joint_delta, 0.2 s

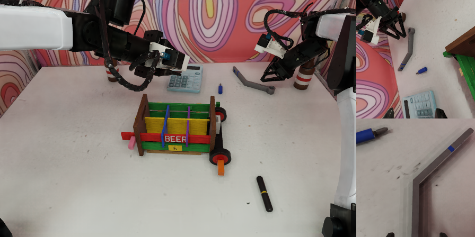R joints -11 143 128 -57 -36 -67, 553 -317 60, 34 52 -78, 86 -50 5, 36. L joints -32 99 79 -16 28 88, 371 -23 212, 34 -78 -52, -54 30 -79, 36. Camera -127 -34 495, 74 2 -68, 0 -100 -3

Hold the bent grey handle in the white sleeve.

R516562563479520521501 L500500500500500500501
